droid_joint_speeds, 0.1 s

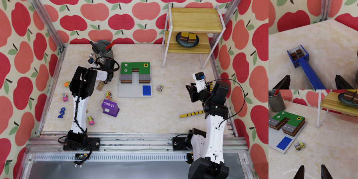R joints -20 41 36 -30 -39 -25, 260 -288 215, 80 37 -47, 41 -91 0, 27. L joints -16 134 78 4 -66 -50, 506 315 38, 51 80 -32, 84 -54 2, 74. Camera -177 -2 968, 48 1 -87, 0 -100 -1

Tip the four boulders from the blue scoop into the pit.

[0.00, 0.00, 0.00, 0.00, 0.00, 0.00, 0.70, 0.01, 0.01, 0.01, -0.04, 0.03, -0.01, 0.20]
